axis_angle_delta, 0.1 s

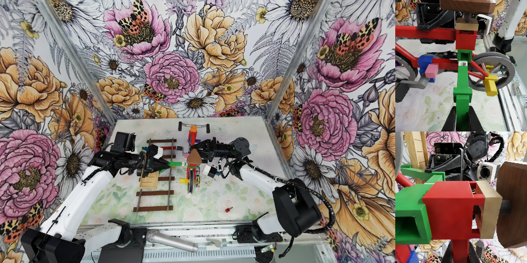R 265 -14 332, 0 99 14, -6 -14 99, 14. L 212 90 298, 2 -92 -38, -100 -1 -4, 12. Camera -98 -26 885, 63 -1 -77, -3 -100 0

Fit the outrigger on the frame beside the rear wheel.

right position: 0.0 0.0 0.0; rotation: 0.28 -0.11 0.95 0.1; gripper: 0.0
left position: 0.1 -0.4 0.2; rotation: 0.18 -0.43 -0.88 1.7; gripper: 0.0
